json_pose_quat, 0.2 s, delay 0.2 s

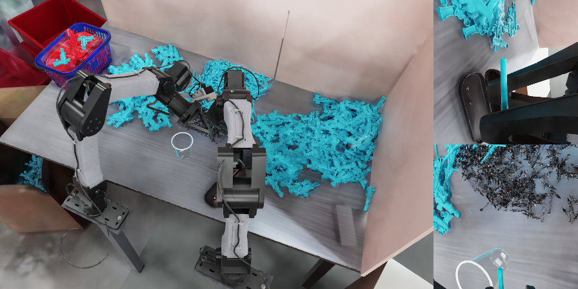R 357 -14 154, 25 41 -88, -1 -90 -43, 24. L 325 3 152, -9 -88 -47, -25 -44 86, 3. Camera -234 -290 1001, 51 24 -83, 42 -91 0
{"right": {"position": [0.357, -0.014, 0.154], "rotation": [0.216, -0.968, 0.033, -0.123], "gripper": 0.024}, "left": {"position": [0.325, 0.003, 0.152], "rotation": [0.514, 0.847, -0.132, 0.028], "gripper": 0.003}}

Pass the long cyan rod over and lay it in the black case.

{"right": {"position": [0.358, -0.013, 0.154], "rotation": [0.215, -0.968, 0.030, -0.126], "gripper": 0.019}, "left": {"gripper": 0.000}}
